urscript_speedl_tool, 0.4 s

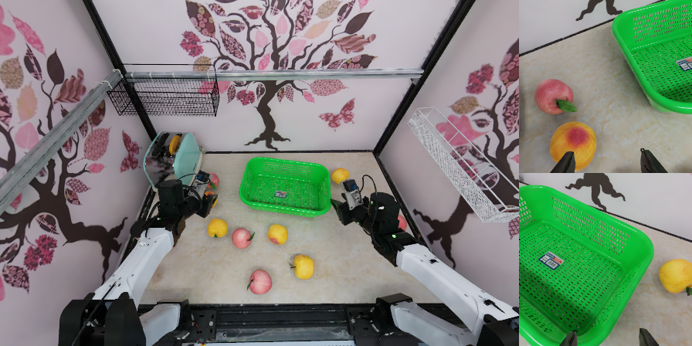R 280 625 408, -32 44 84, 90 -14 42, 47. L -183 618 425, 34 52 78, 89 8 -45, 46. Camera 795, 0 76 65, 100 0 0

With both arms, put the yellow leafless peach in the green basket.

speedl(in_tool([0.010, -0.136, -0.010, 0.46, -0.19, -0.53]), a=5) # right
rq_move(131) # right
speedl(in_tool([0.020, 0.134, 0.043, -0.78, -0.35, 0.47]), a=5) # left
rq_move(130) # left
